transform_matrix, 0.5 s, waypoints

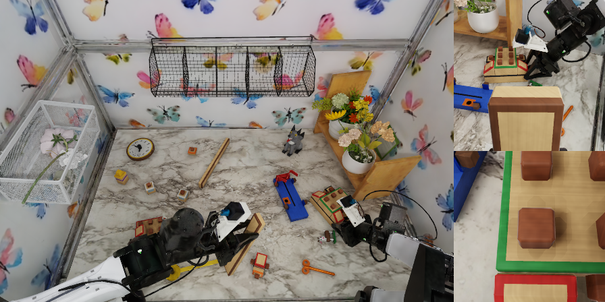R 276 -315 28, 61 34 -71, 48 -88 -1, 40. L 145 7 276, 36 -88 -30, -92 -39 4, 31. Camera -120 62 867, 65 0 -76, -1 -100 0
right matrix: 0.629 0.479 0.612 0.276 0.334 -0.878 0.344 -0.315 0.702 -0.012 -0.712 0.028; gripper: 0.040
left matrix: 0.149 -0.921 0.361 0.145 -0.265 -0.389 -0.882 0.007 0.953 0.036 -0.302 0.276; gripper: 0.031

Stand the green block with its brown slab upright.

right matrix: 0.626 0.473 0.620 0.278 0.333 -0.881 0.336 -0.316 0.706 -0.004 -0.709 0.022; gripper: 0.039
left matrix: 0.149 -0.921 0.361 0.145 -0.266 -0.389 -0.882 0.007 0.952 0.036 -0.303 0.276; gripper: 0.016
